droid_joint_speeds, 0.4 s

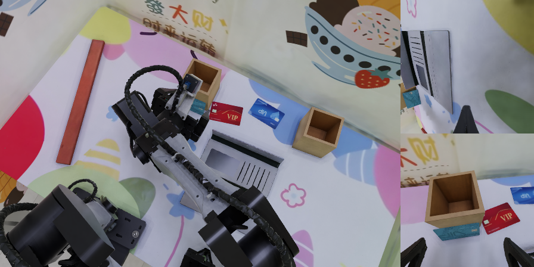R joints 65 124 91 -31 50 62, 323 159 101, 81 -6 -58, -12 -99 -7, 93. L joints -107 97 51 -53 -39 -21, 35 -23 48, 64 -6 -77, -77 -5 -63, 0. Camera 55 1 811, 28 14 -95, 44 -90 0

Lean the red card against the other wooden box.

[-0.21, -0.01, 0.33, -0.55, -0.50, 0.46, 0.07, 0.00, 0.00, 0.00, 0.00, 0.00, 0.00, 1.00]
